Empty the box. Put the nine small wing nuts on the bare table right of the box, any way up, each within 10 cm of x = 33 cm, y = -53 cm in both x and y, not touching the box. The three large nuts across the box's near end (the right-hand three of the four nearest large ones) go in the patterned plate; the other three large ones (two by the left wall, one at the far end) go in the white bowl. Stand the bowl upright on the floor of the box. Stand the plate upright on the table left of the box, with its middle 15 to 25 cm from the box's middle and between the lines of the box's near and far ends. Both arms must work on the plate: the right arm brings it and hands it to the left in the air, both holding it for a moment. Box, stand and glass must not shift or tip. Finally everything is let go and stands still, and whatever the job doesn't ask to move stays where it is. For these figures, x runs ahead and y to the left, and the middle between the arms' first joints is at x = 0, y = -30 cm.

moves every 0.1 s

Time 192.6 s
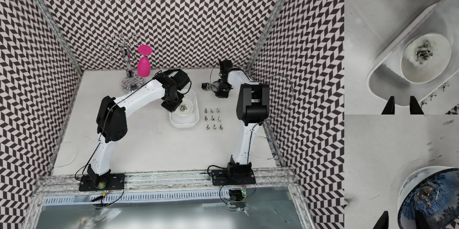C557 R574709418507596529518471594034 L508689383516596521560473575019

R502512498
R501508499
R501503500499500500466
R501500501500500500466
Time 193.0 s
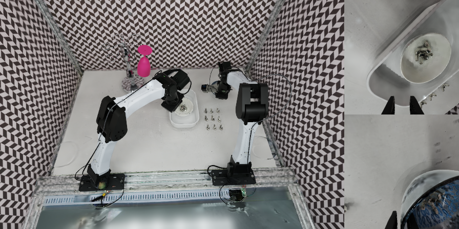C557 R574712418507596527518472594011 L508689383516596521560473575019

R501499500500500500487
R500499499500500500493
R500499499500500500493
R500499499500500500493
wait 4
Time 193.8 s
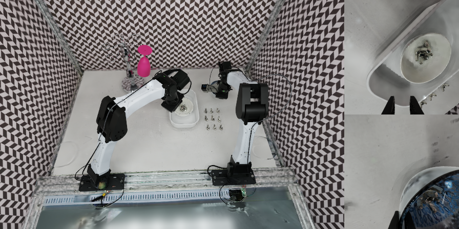C557 R574712418507596527518472594008 L508689383516596521560473575019

R498483499500496500493 L495489500502507500515
R497466498500493500493 L491477499503515501515
R488454496500489500493 L485473499504520501508
R481444497502486500493 L480473497505522501500
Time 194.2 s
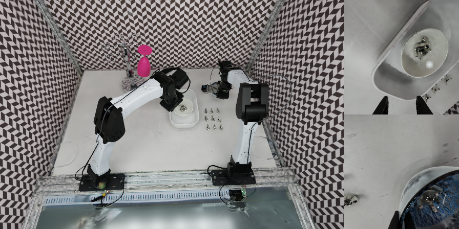C557 R574709415506598521512479597008 L506685382518596522569472567034

R475436500506484501493 L476477499504521501500
R479444503508487501493 L480487499502515502500
R471447501508487501493 L482493500502516502500
R466452498507486501493 L480497498502517502500
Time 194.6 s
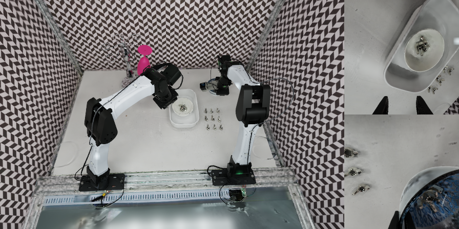C557 R568700413503598521500479598008 L500680380520596521578471555034

R460452496507484501493 L475496497503519502500
R468456499508488502493 L482492501503514500500
R466456499509488502493 L484490502504515499500
R464457498509487502493 L483492502504517499500
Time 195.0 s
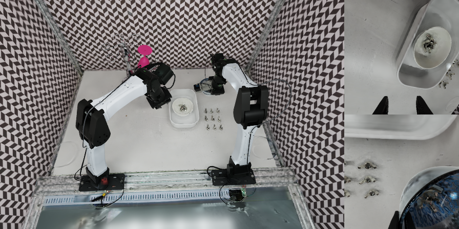C557 R559695409499598520487481597008 L493679379522596520586472544034

R459456496509485502493 L477494500504519500500
R465460498509488502493 L483493502504515500500
R464460496509488503493 L485491502504516499500
R464462494509488503493 L484492501504518500500
